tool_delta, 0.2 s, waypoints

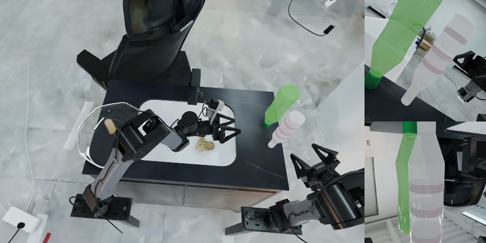R 442 710 281, -40 23 89, -91 0 -41, 91. L 215 734 398, 99 -8 6, 0 -57 -82, 91. Camera 864, 2 87 49, 100 -2 0

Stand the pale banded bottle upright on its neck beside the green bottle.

done
